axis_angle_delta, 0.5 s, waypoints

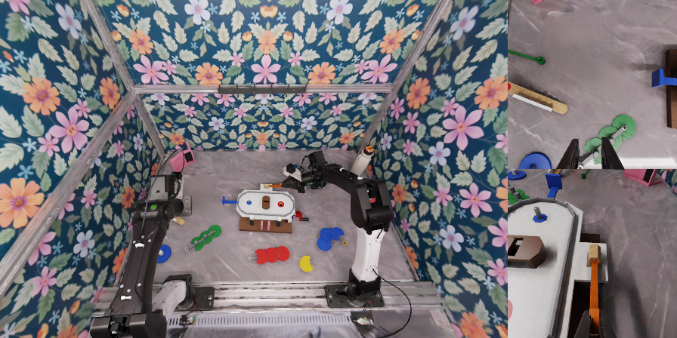R 428 -81 106, 7 87 -49, 100 -7 2, 6. L 269 315 213, 57 0 -82, 1 -100 1, 20. Camera -119 62 883, 64 -1 -77, -1 -100 0

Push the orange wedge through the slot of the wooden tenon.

right position: 0.0 0.7 -0.1; rotation: 0.94 0.32 0.15 0.1; gripper: 0.0
left position: 0.0 0.0 0.0; gripper: 2.1
